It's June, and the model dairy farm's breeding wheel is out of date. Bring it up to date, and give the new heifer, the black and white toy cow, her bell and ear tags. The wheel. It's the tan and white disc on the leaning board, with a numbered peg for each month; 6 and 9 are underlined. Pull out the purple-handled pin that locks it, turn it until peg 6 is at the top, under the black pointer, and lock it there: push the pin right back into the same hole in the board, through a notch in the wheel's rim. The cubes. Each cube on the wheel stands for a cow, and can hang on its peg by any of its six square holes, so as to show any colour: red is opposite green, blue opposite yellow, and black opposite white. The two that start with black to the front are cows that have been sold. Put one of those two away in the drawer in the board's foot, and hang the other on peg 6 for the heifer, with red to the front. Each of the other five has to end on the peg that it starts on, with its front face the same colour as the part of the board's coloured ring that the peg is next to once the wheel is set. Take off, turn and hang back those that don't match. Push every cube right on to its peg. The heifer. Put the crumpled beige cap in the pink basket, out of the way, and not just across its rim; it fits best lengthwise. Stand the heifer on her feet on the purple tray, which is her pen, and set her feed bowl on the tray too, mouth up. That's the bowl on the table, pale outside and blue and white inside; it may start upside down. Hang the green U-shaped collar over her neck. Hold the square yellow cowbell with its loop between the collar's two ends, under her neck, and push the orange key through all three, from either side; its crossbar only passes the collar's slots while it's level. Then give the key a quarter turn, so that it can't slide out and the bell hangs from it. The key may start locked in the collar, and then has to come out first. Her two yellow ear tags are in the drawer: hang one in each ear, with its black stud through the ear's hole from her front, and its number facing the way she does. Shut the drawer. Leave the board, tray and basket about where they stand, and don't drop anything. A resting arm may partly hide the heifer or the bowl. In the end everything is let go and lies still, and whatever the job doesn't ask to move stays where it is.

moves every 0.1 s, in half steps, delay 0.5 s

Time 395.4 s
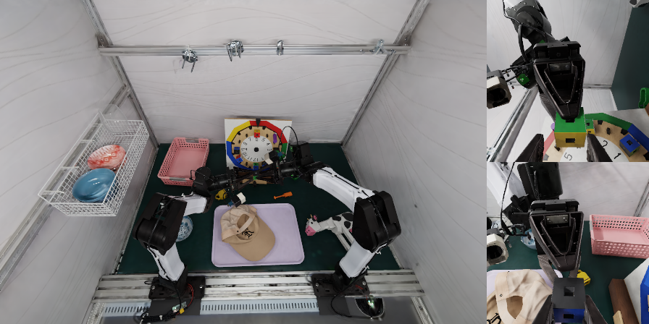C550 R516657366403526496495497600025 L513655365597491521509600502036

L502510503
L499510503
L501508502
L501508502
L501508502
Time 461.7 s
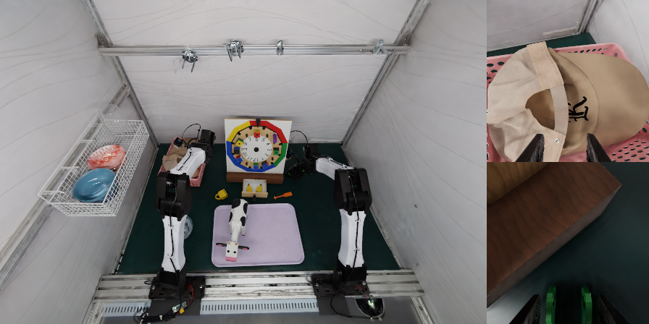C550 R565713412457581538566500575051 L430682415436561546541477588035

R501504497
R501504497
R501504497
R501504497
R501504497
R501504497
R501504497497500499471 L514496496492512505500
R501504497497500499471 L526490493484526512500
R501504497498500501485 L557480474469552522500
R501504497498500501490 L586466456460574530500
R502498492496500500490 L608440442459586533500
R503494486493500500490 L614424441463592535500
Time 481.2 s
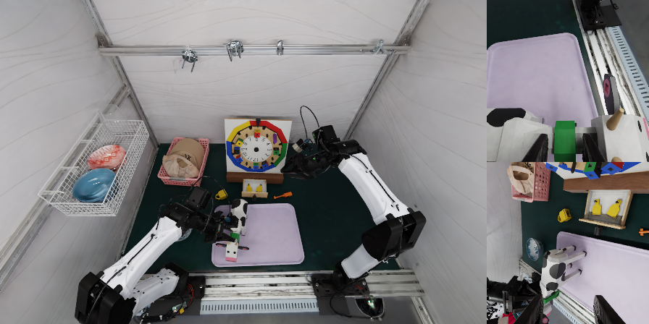C550 R542648362430569517571569512046 L495674313575566491486503401028

hold
L499496503
L499496503
L499496503
L500498504
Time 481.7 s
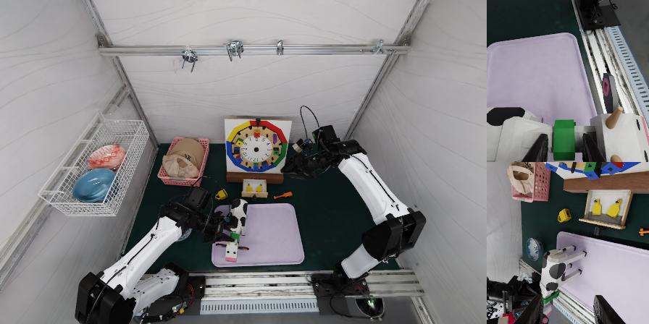C550 R542648362430569517571569512046 L495674312575566491486502401028

L500498504
R501510506516484499496 L490492495501502502500
R504520514532466499500 L478488488498506501500
R519558523557440497500 L466474488498506501500
R532592529574418494500 L461464487499508498500
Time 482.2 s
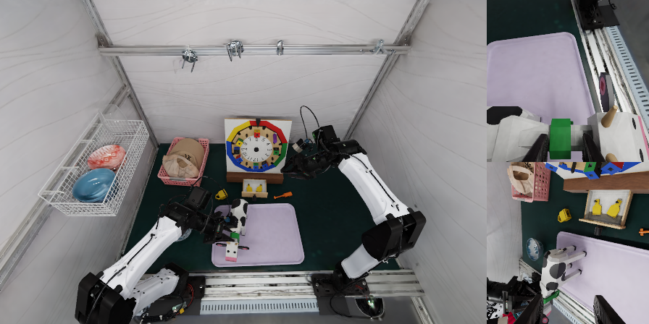C550 R542648362430569517571569512046 L494674312574566490486501401028

R543624532579408491500 L469464491500508496500
R546636535582404489500 L477468493499506494500
R545642533581402490500 L491478494499506494500
R547644530579402491500 L501484497500504493500
R549642529576402490500 L507490496500504493500
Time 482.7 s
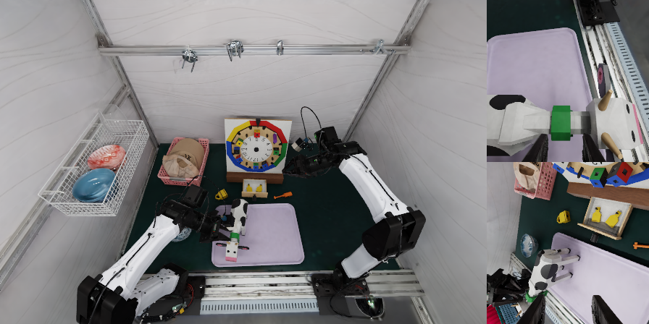C550 R546654365428567516567564538043 L489671313572568492488501401028

R550642523575404491500 L508492497500502493500
R548638517566410492500 L508492497500502493500
R547632518560416493500 L508492497500502493500
R536600515540440496500 L508492497500502493500
R525572510520464497500 L508492497500502493500
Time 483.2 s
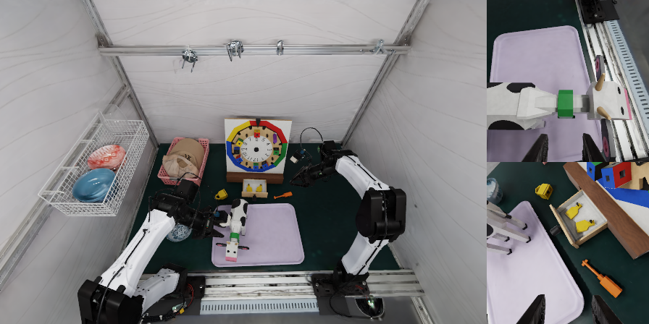C550 R557678373427568507540534585043 L486668314572569492488502401028

R513540499505482497500 L508492497500502493500
R505522492499490498500 L506494499499502494500
R501518487494494499500 L503496498
R502518485492496498500
R502518485492496498500
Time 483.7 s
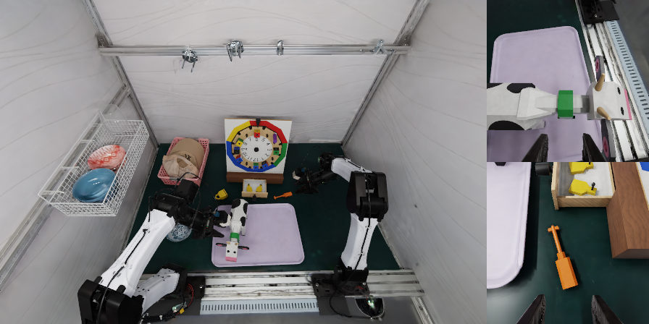C550 R567703380428569498498501600043 L486668314572569492488502401028

R501518483489498497500
R502518485489498497500
R500514486490498499500
R500506488493498500500
R500500493
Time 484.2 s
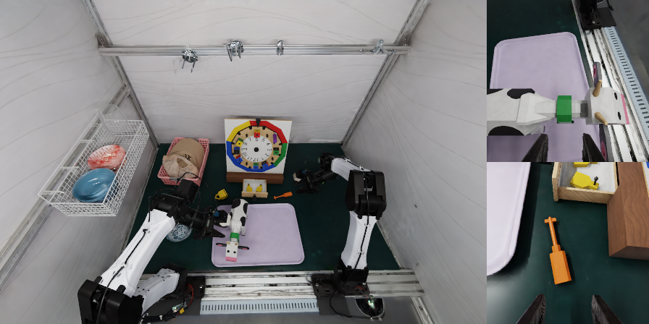C550 R568705381428570499493495600043 L487666314575566491487502401028

R501496497
hold
hold
hold
hold
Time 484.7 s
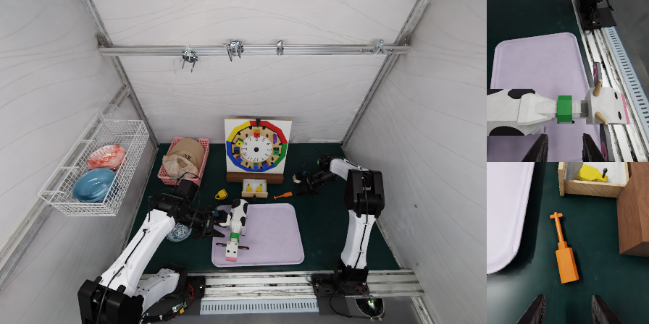C550 R568707379429570495492499600043 L487666314575566491487502401028

R494504506502502499500
R489510509504502500500
R479520511504504500500
R473528510504504500500
R473526505
R472524504
R475524501
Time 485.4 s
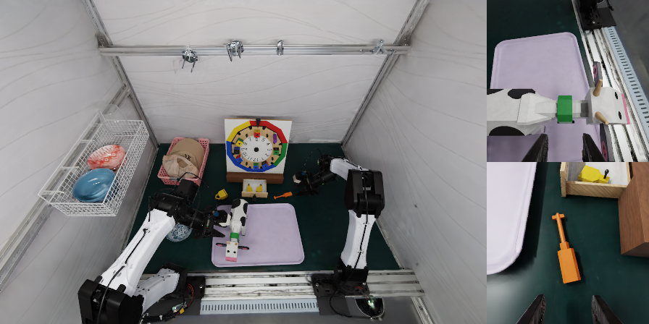C550 R568707379429570494492500600043 L487667314575566491487502401028

R477526498
R478528495
R481522496
R481520493497500499500
R481518488
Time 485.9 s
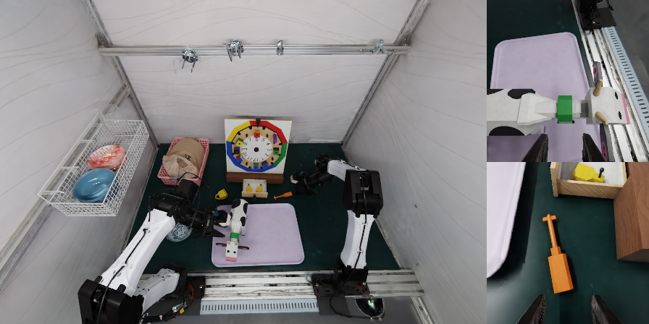C550 R565709381429570498493497600043 L487667314575566491487502401028

R482520486496498500500
R484518486
R489514493
R491512494
R491510494
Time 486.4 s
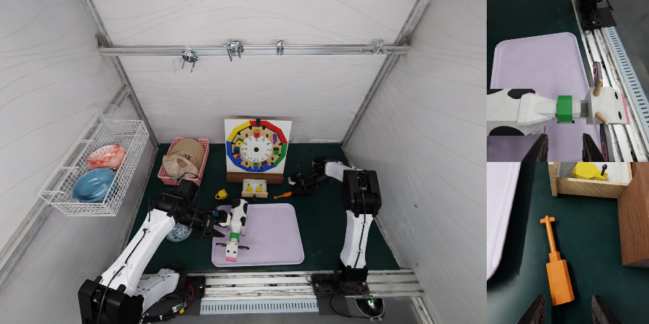C550 R563712381429571497493497600043 L487667314575566491487502401028

R491510494
R491510494
R491508494
R492506495
R496502500
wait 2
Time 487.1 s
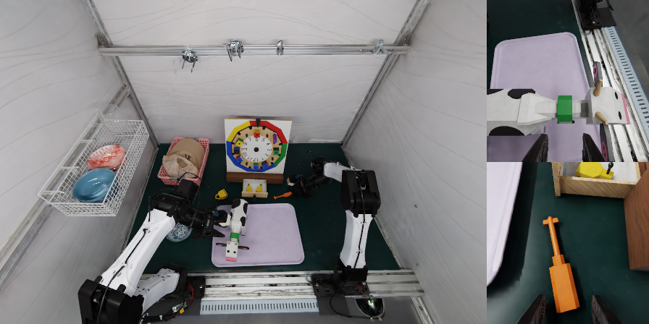C550 R562713379429570496493498600043 L487667314575566491487502401028

hold
hold
hold
R500498500500500500466 L497500507487488506533
R500498500500500500466 L495500510473476510533
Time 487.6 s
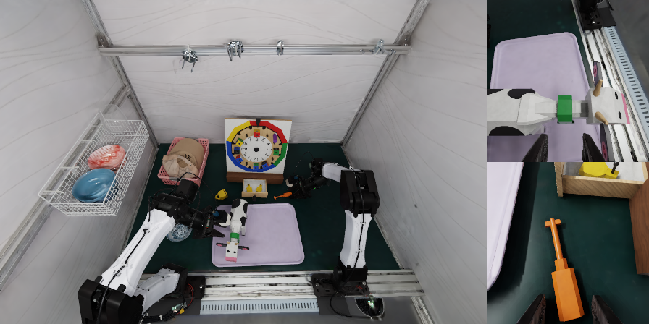C550 R561714379429570495493499600043 L487667314575566491487502401028

R500498500500500500483 L490492530452452518518
R500498500500500500491 L487482543438434522500
R501486494496500500491 L484474557432422526500
R500476488493500500491 L483474560427418527500
R501450487493500500490 L482476558427414527500
R501424490 L481476557427412527500
